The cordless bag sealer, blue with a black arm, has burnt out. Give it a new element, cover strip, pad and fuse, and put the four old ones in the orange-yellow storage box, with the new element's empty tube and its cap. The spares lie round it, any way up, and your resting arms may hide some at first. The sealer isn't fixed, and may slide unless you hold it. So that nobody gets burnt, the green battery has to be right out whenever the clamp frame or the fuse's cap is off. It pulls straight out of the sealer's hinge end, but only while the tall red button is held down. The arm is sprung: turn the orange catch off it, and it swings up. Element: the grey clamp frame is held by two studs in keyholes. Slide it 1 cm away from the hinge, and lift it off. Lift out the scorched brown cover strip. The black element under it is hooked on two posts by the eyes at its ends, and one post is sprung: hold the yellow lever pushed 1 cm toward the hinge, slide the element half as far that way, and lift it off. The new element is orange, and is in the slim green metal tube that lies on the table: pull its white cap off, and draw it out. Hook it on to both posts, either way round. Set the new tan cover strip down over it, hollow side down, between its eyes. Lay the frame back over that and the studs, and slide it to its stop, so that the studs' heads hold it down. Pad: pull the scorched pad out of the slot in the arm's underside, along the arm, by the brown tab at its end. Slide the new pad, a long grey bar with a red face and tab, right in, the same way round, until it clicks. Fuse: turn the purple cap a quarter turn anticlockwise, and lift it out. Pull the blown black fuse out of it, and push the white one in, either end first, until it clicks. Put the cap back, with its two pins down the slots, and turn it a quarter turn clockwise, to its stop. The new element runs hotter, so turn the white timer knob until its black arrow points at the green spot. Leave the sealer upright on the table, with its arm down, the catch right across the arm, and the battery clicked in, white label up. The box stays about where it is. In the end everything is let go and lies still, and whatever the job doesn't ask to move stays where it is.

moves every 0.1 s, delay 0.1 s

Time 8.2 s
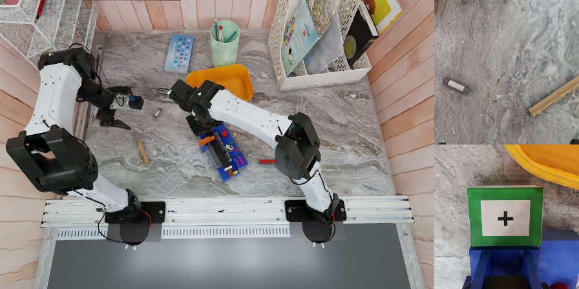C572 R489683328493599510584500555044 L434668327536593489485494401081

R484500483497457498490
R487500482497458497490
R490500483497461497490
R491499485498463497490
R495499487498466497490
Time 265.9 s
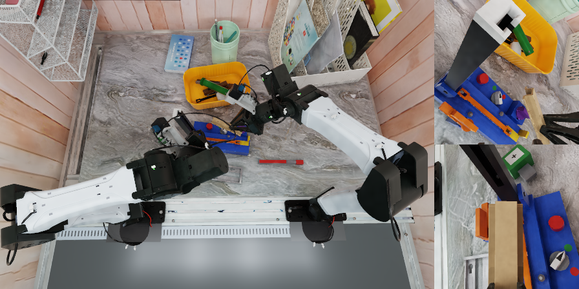C572 R513664323428569493522533592015 L488647309518564575566436539031

R481540498529490473500 L498492502503498499500
R478541486523489479500 L499492502502498499500
R483546485517492483500 L499494501
R495542495510497487500 L500497501
R501533503505500491500 L500500500
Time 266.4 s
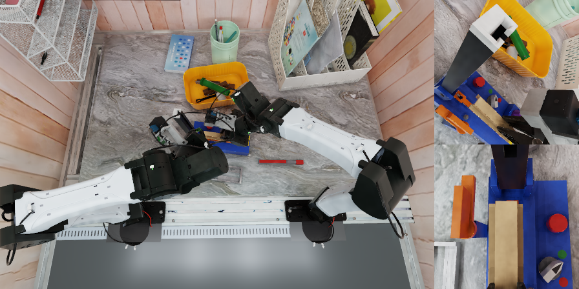C572 R505676316447585503512504599015 L488645310517562577565434538031

R502522507503501495500
R502516505502500497500
R502515502501500497500
R503515500500500496500
R503514500500500496500
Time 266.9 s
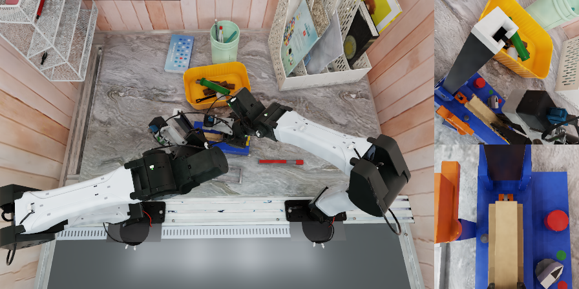C572 R505678317448585506513501599015 L487645310517562577565434539031

R504514499499500496500
R503514499499500496500
R503512498499500497500
R502507499
R500502499
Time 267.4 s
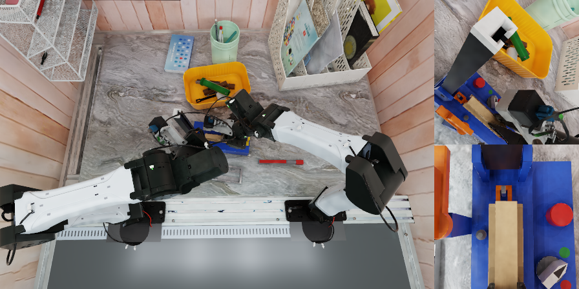C572 R506682317451587506514501599015 L488645310517562577565434539031

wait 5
R501502499
R503505499500500499500
R503505499
R502504499
R501505499
